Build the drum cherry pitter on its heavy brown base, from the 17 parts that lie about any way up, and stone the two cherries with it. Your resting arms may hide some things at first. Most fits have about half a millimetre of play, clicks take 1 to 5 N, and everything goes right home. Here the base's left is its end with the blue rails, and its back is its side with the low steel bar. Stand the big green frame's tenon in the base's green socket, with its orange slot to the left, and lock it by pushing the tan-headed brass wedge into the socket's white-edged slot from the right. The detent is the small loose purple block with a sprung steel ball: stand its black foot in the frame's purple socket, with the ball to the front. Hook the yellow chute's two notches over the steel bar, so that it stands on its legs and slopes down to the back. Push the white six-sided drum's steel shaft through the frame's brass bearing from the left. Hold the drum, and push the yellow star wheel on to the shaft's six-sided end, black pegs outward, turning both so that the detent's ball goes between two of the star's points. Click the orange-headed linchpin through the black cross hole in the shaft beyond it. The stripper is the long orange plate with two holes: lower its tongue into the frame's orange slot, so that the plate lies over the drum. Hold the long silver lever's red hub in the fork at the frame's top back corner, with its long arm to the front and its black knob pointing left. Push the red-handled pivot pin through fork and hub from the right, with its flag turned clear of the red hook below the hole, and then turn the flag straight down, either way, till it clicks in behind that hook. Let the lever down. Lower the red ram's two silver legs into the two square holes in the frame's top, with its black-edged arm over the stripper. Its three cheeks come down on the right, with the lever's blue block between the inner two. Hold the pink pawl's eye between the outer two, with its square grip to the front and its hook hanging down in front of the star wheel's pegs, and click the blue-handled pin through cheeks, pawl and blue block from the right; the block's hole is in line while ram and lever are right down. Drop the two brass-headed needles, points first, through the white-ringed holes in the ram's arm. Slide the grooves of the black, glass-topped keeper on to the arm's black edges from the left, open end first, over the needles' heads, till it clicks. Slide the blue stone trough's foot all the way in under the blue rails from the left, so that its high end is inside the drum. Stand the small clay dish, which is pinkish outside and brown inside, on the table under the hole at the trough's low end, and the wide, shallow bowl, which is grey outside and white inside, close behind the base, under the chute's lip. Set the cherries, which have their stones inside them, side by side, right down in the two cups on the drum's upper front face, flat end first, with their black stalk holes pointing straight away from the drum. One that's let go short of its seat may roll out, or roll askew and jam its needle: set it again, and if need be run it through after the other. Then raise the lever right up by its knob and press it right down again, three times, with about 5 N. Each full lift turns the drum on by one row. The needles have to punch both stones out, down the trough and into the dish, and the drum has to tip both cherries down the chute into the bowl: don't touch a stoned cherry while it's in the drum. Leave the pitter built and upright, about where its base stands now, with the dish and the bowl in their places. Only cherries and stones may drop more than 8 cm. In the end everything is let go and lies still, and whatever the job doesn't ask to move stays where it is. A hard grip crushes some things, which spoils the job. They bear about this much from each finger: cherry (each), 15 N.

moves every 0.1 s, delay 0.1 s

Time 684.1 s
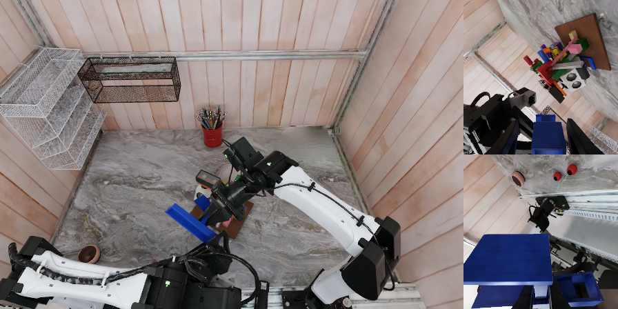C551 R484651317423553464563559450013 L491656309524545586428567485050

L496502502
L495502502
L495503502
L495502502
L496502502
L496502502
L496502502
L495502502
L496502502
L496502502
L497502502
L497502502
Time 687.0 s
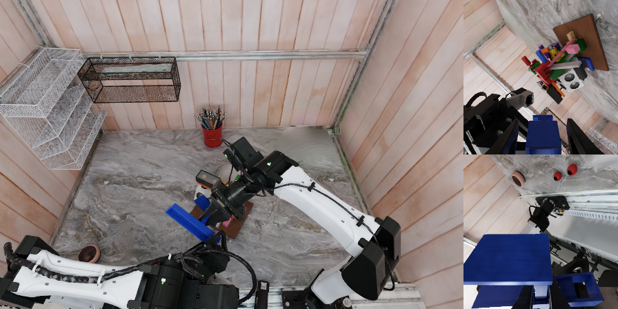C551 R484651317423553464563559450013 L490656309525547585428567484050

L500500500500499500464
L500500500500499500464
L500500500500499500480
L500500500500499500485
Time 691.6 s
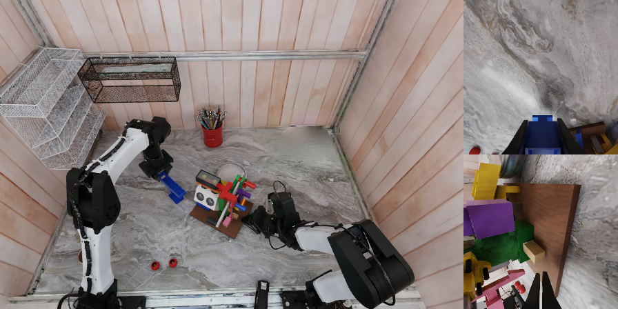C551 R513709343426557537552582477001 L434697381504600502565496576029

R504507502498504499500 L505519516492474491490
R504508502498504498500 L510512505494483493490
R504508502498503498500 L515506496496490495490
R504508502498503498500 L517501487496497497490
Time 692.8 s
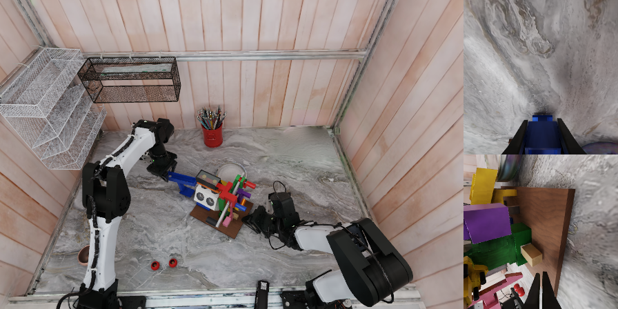C551 R513711343428558538553581475001 L438704384509600497544498590029

L506491495500503498490
L506491495500503498490
L506491495500503497490
L506491495500503497490
R500502499 L506491495500503497490
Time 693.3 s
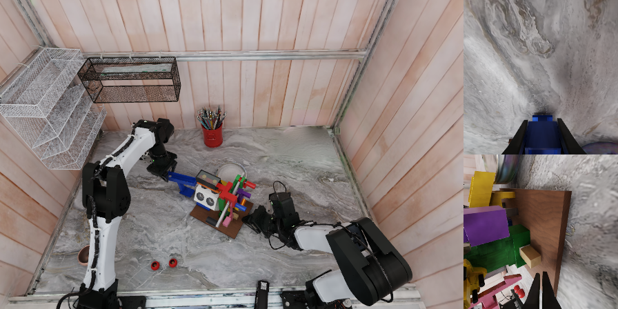C551 R513710344428558539552581475001 L438704384509600497544498590029

R501502498 L506491495500503497490
R501502498 L506491495500503498490
R501502498 L506491495500503498490
R501502498 L505491495500502498490
R501502498 L505491495500502498490
R501502498 L505491495500503498490
R501502498 L505491495500503498490
R501502498 L505492495500503498490
R501502498 L505492495500502498490
L505492495500502498490
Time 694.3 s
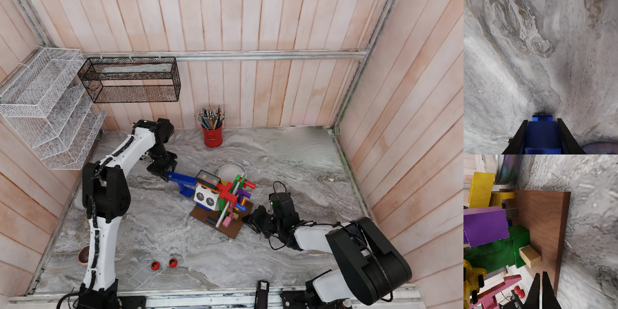C551 R514711343429558539552581474001 L438704384509600497544498590029

L505491495500502498490
L505492495500503498490
L505492495500503498490
L505492495501503498490
L505491495501502498490
L505491495
L505490496501503498490
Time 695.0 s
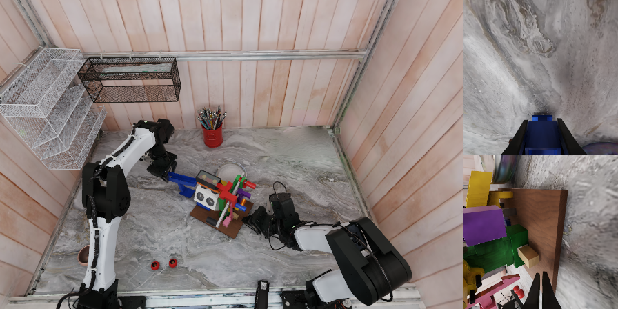C551 R514711343429559538552581474001 L438705384509599497544499590029

L505490497501503498490
L505490497501503498490
L505490497501502498490
L505490497501502498490
L505490497501502498490
L505490497501503498490
L505490497501503498490
L505490497501502498490
L504491497
L504491497
L504491497
L504491497
L504492497
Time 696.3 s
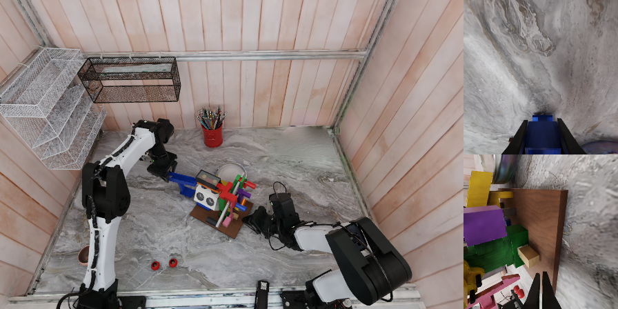C551 R514711343429558539552581474001 L438704384510599497544498590029

L503493497
L502495497
L502496497
L502496497
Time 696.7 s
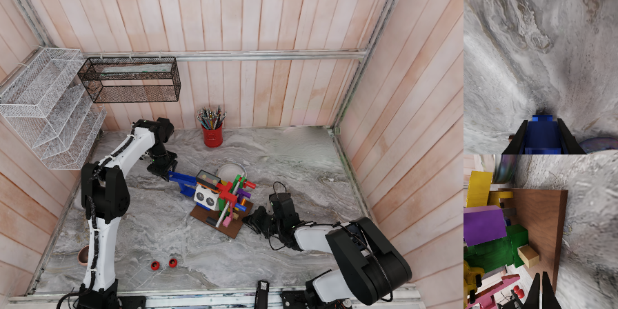C551 R514711343429558539552581474001 L439703384511599498545497589029

L501496497
L502496497
L502496497
L502496497
L502496497
L501496497
L501496497
L501497497
L500498497
L500500497
L500500497
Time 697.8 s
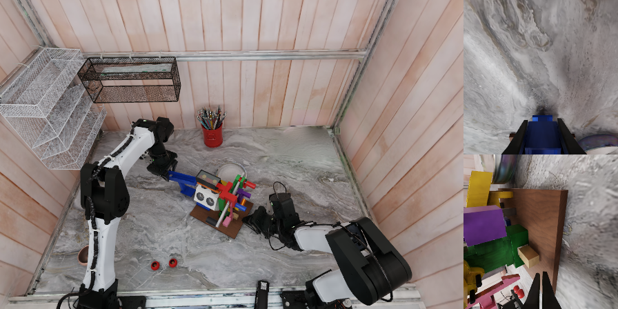C551 R514711343429558539552581474001 L439702383511599498545497589029

L500500497
L500500498
L505502495
L509503493
L509503493499502500490
L510502495
L508502497
L507503497
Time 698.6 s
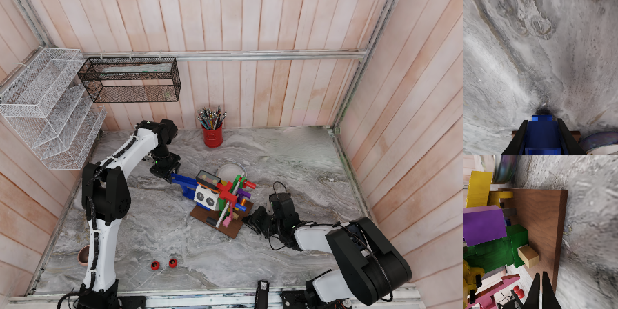C551 R514711343429558539552581474001 L442703381511599496548498588029

L506502498
L507502499
L507503499
L508503498
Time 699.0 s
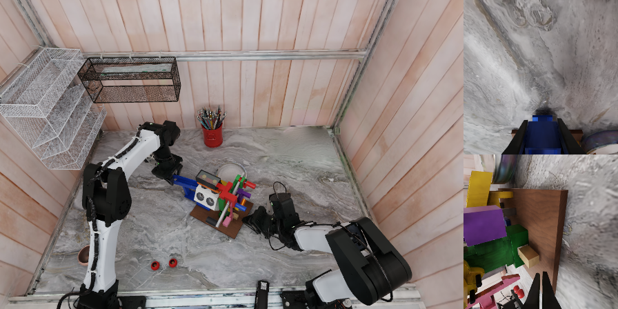C551 R514711343429558539552581474001 L444704380511599496548498588029

L506502498
L504501500
hold
L500501502
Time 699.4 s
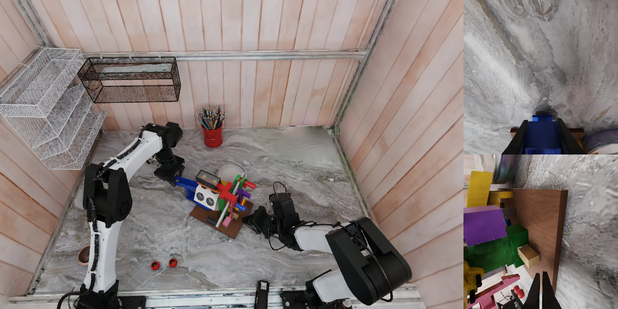C551 R514711343429558539552581474001 L446704379511599496548498588029

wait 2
L501500500
L503499500
L505499498
L507499497500500498490
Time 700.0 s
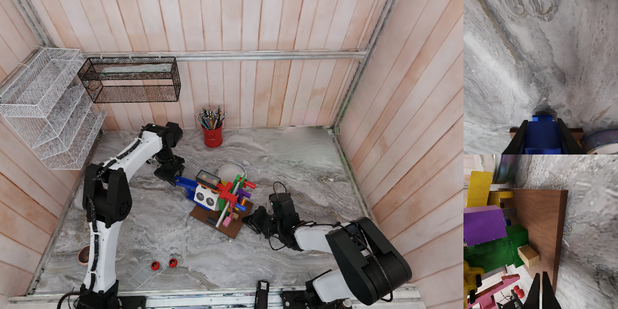C551 R514711343429558539552581474001 L446704379511599496547498588029

L509500495499500497490
L507499496499500497490
L507499497499500497490
L506499497
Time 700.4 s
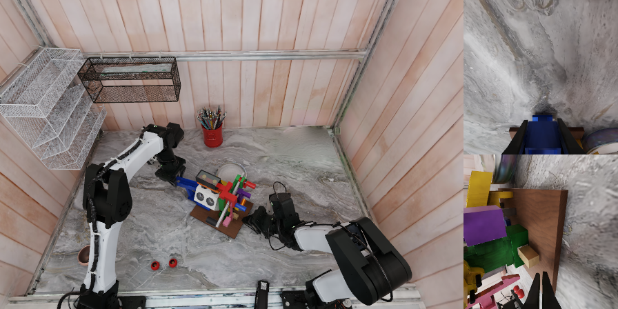C551 R514711343429558539552581474001 L447704378511599496548498588029

L506499497
L506499497
L506499497
L506499497
L506499497
L506499498
L506499498
L506499498
L506499498
L506499498
L505499498
L505499498
L500500500500500500490
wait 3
L501498500501500502490
L502497499502500504490
L503495499503500506490
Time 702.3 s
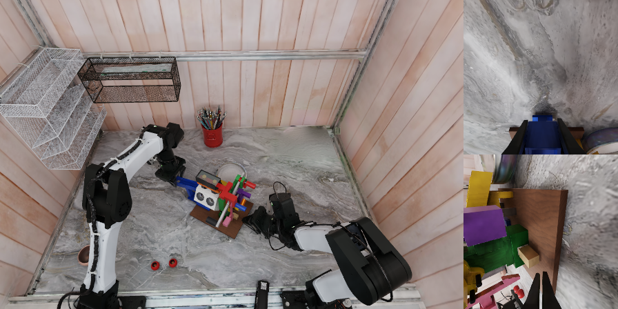C551 R514711343429558538552581474001 L447704378511599497547498588029

L503494499504500507490
L503494500504500507490
L502494500504500508490
L500495501503500506490
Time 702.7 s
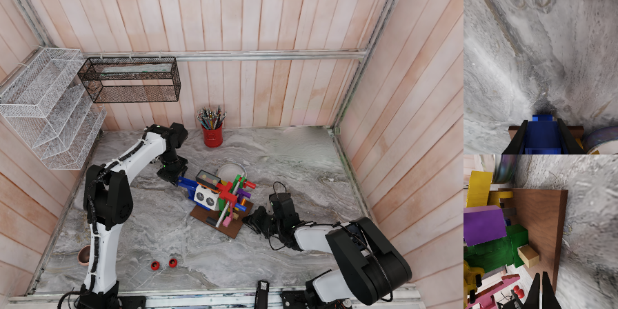C551 R514711343429558538552581474001 L449703377506600499548498588029

L497497502502500505490
L494498503502499504490
L492498504502499504490
L492498504502499504490
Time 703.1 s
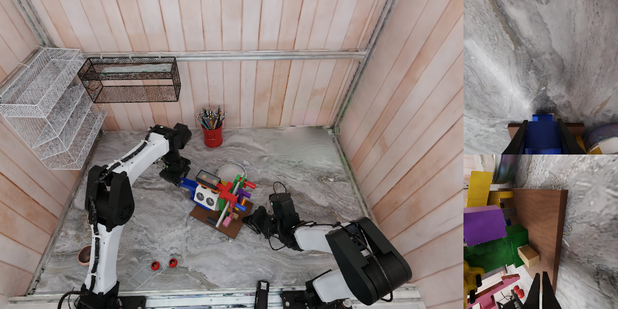C551 R514711343429558538552581474001 L450702377505600500548498588029

L491498505502500504490
L491498505502500504490
L491498505502500504490
L491498505502500504490
L491498505502500504490
L491498505502500504490
L491498505502500504490
L491498505502500504490
L492498504502499504490
L493499504502499503490
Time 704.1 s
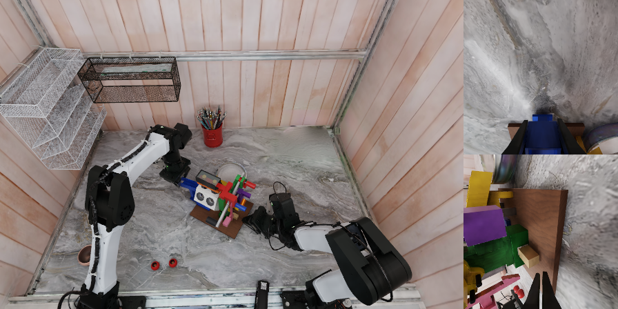C551 R514711343429558538552581474001 L450702377504600500548498588029

L495500503
L495500503
L495500503
L495500503
L496500503
L496500503
L496500503
L496500503
L496500503
L496500503
L498501501500500501490
L501503498
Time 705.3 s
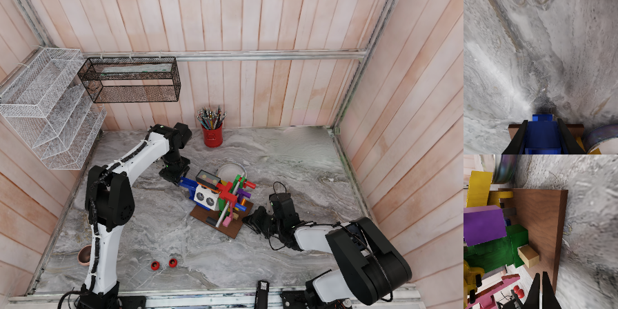C551 R514711343429558538552581474001 L449701377503600501548498588029

L503504497
L504504496499500500490
L507504494
L508504493
L509504492498499500490
L509504492498499499490
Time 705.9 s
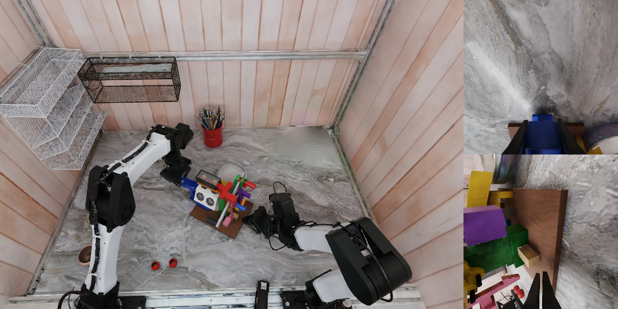C551 R514711343429558538552581474001 L451701376503600501549498587029

L508504492
L509504492
L511504491
L511503491
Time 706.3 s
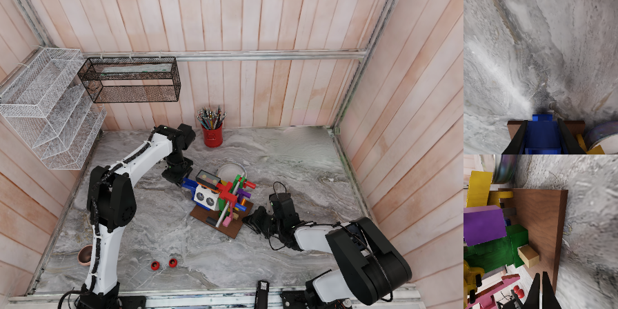C551 R514711343429558538552581474001 L453701375503600501549498587029

L511503491
L511503491498499498490
L510503491498499498490
L511503491498499498490
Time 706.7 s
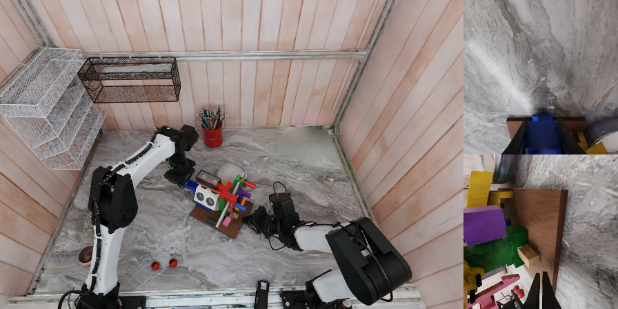C551 R514711343429558538552581474001 L454701375502600501549498587029

L514503490498500497490
L515503489498500497490
L518503488498500497490
L520503486498499497490
L500500500500500500490
hold
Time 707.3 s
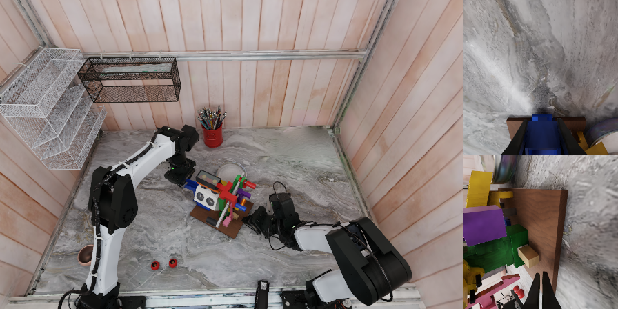C551 R514711343429558538552581474001 L454701374501600501549498587029

hold
L502500499
L500506499498499499490
L498512498497499499490
L500512497497499499490
L503512496497500498490
L506511494496500498490
L508511493496500497490
L510510491496500497490
L513509490496500497490
L516509488496500496490
L518508487496500496490
L518508487496500496490
L521508486496500496490
L523507485496500495490
L523507485496500495490
L525506484496500495490
L526506483496500494490
L528506482495500494490
L529505482495500493490
L529505482495500493490
L528505482495500493490
L528505482495500493490
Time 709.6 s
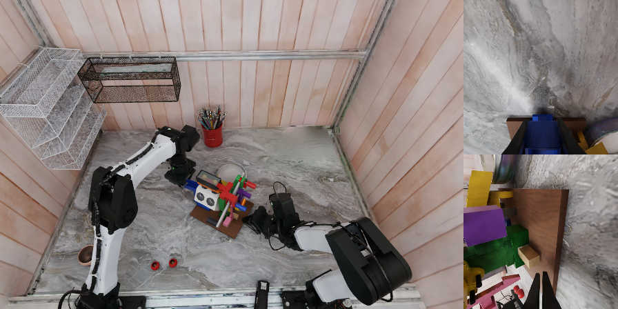C551 R514711343429558538552581474001 L455701374501600501548498588029

L528505482495500493490
L528505482495500493490
L528505482495500493490
L528505482495500493490
L528505483495500493490
L525506483495501493490
L522506483494501493490
L519507483494501493490
L517508483493501494490
L517508484493501494490
L517507484493501494490
L517507484493501494490
L517507484493501494490
L517508484493501494490
L517507484493501494490
L516507484493501494490
L516507484493501494490
L516507484493501494490
L516507484493501494490
L516507484493501494490
L516507484493501494490
L514507486493500493490
L512507488494499493490
L511507489494499493490
L511507489494499493490
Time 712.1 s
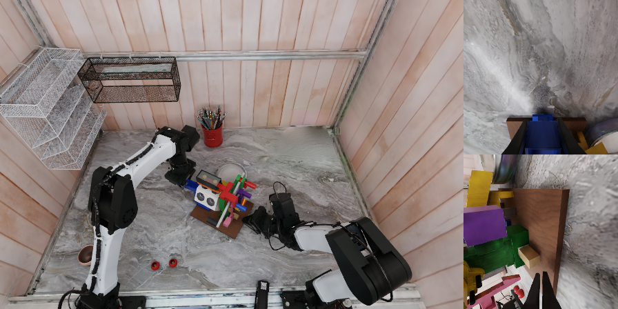C551 R514711343429558538552581474001 L455701374502600501548498588029

L510506490495500494490
L507505492496500496490
L506505492496500496490
L506505492496500496490
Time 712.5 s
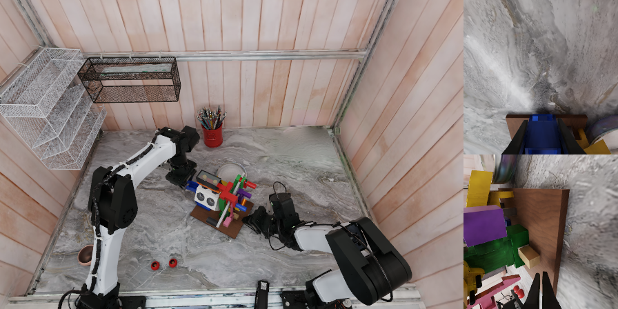C551 R514711343429558538552581474001 L456702373504600500547498588029

L506505492496500496490
L506505492496500496490
L506505492496500496490
L506505493496500497490
L506505493496500497490
L506505493496500497490
L505502494497500498490
L504500495498500499490
L503497497499500500490
L502495497
L500500500500500500490
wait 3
L502500499
L503500498
L505500497
L506500496499500499490
L508500495
L509500495
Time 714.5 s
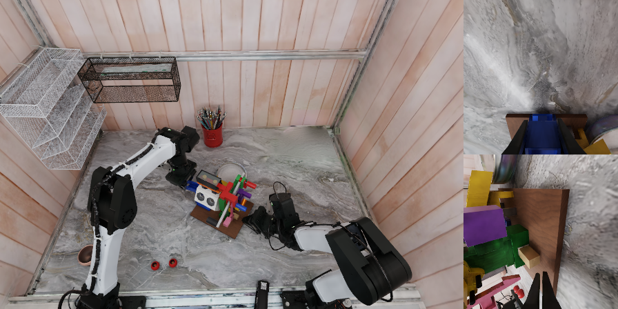C551 R514711343429558538552581474001 L456702373505600500547498588029

L511500494
L512500493
L513500493
L513500493
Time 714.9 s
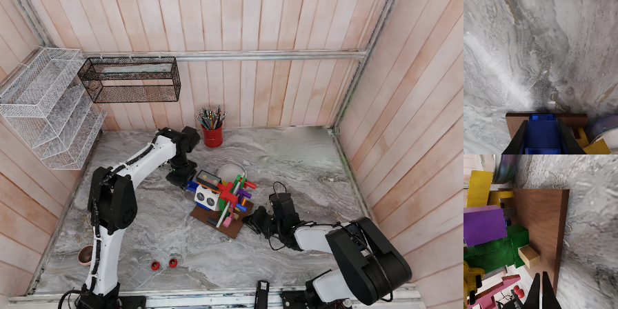C551 R514711343429558538552581474001 L457702372505600499546498589029

L500500500
L500500500
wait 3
R497501501
R495503503
R493504504
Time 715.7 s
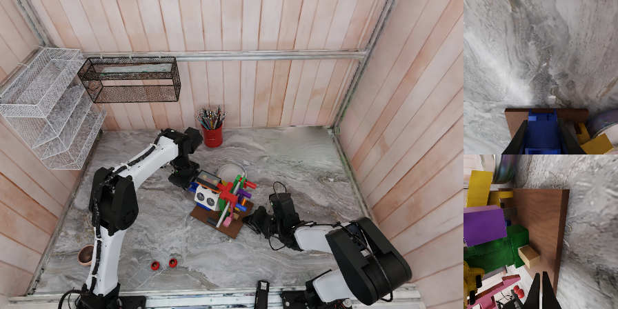C551 R513711343428558538552581474001 L459702371506600499547498588029

R494504504
R493501507
R492499509
R492498509
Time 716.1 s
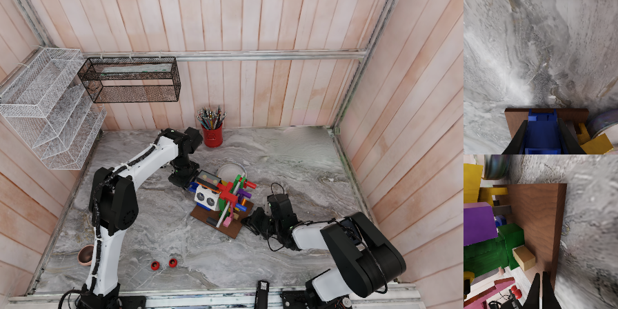C551 R512713343428559537553580474001 L459702371506600499547498588029

R491497510
R491496510
R491494510502501501500
R492492510503501502500
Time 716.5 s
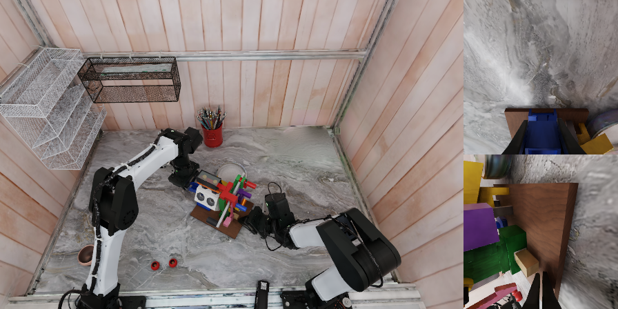C551 R510713344428559537553581475001 L459702371506600499547498588029

R494492509503501502500
R494492509503501502500
R493491509503501503500
R493492508503501502500
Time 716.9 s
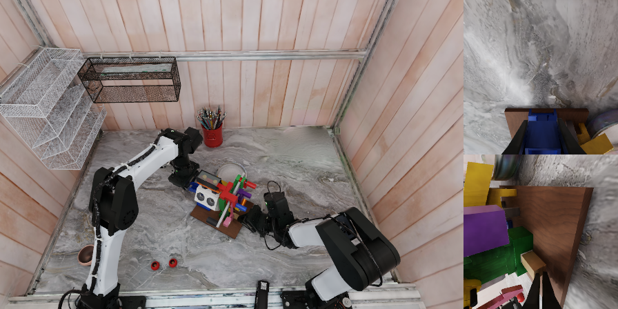C551 R509712345427557538552582477001 L459702371506600499547498588029

R493491508503500503500
R492490509503500503500
R492490509503500503500
R491487510504500504500
R490485511505500504500
R490484511505499504500
R488482512506499505500
R487479513507499506500
R487479513507499506500
R486477514508498507500
R485474515509498507500
R484474515509498507500
R483471516510498508500
R482469517511497509500
R482468517511497509500
R480466518512497509500
R479463518513497510500
R479463519513497510500
R479463519513497510500
R479463518513497510500
R479463519513497510500
R479463518513497510500
R479463519513497510500
R480463519513497510500
R480463519513497510500
R479463519513497510500
R479463518513497510500
R479463518513497510500
R479463519513497510500
R479463519513497510500
R486475514509498507500 L495502502500500502514
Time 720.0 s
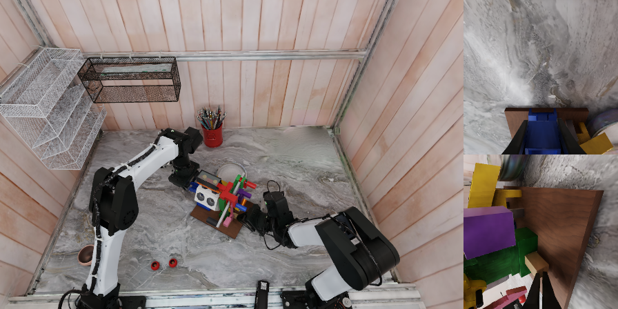C551 R509711346427556539552583478001 L459701371506600499547498588029

R492486509504500503500 L491504504501500504513
R500497500500500500500 L483496506500501505511
R509507492496500497500 L472490511501502506500
R518503485495499497500 L459482514501506507500
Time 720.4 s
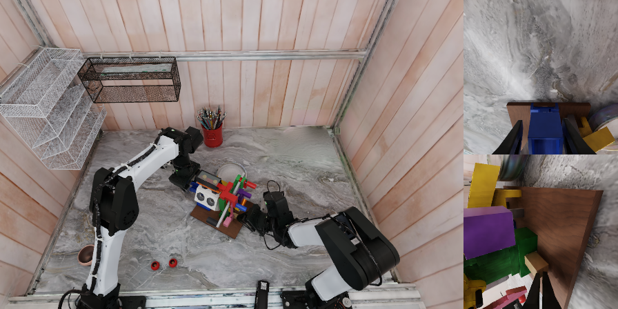C551 R509712345427557538552582478001 L460699370508600497549499587040

R526499478494499497500 L449479514501509508500
R530493476495499498500 L432486500499521511500
R528492476496498498500 L422492485497533514500
R525496476495498498500 L417494469495541515540
